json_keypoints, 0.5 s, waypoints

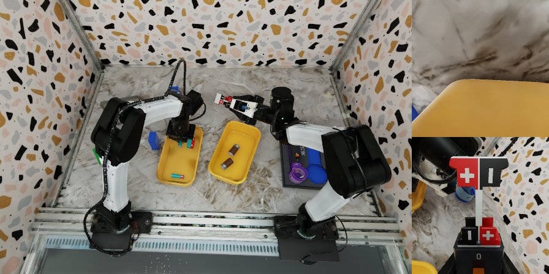R 392 -74 165, 55 79 -28, 74 -29 61, 44. L 319 132 20, 2 11 -99, -13 -99 -12, 13. Camera -136 0 842, 50 3 -87, 3 -100 -2
{"right": {"points": [326.9, -169.0, 199.3, 368.8, -64.9, 146.0, 416.0, -83.7, 184.8]}, "left": {"points": [317.6, 118.6, 138.8, 317.3, 116.0, 17.7, 321.6, 148.6, 21.5]}}

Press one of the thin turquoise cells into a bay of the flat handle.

{"right": {"points": [325.0, -154.8, 195.5, 355.7, -45.8, 148.6, 400.4, -64.9, 160.2]}, "left": {"points": [312.7, 118.3, 167.5, 311.2, 122.4, 47.1, 313.7, 142.1, 49.4]}}
